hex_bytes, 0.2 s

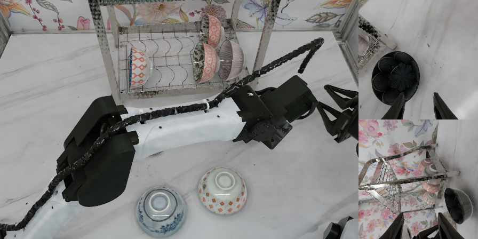R 324 541 446, -51 11 86, -7 98 -16, 46. L 198 596 421, 30 76 58, 73 21 -65, 40. Camera 708, 0 81 58, 100 0 0

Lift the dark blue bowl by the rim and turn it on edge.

80080080080080080080280A80386680E81A817945
